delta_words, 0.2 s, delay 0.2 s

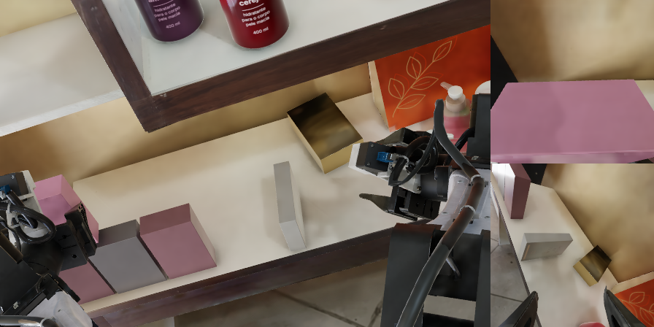R -20 700 578, -76 33 56, 36 -49 79, 63. L -458 654 557, -14 34 93, 99 1 14, 69. Camera 850, -20 73 66, 96 27 0

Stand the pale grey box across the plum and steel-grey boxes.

R right 0 tipaway 0 open 1 L right 1 down 10 tipright 1 close 41
